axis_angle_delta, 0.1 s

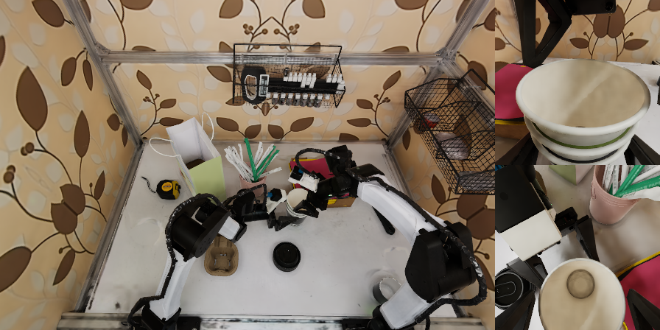R 356 -102 156, 20 59 -78, 94 -35 -2, 94. L 352 -80 89, 17 -98 -10, -98 -17 2, 79. Camera -90 65 887, 62 1 -78, 1 -100 0

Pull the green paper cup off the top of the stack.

right position: 0.2 -0.2 -0.9; rotation: 0.32 -0.92 -0.23 0.4
left position: 0.0 0.0 0.0; rotation: -0.91 -0.41 0.09 0.1; gripper: 7.8
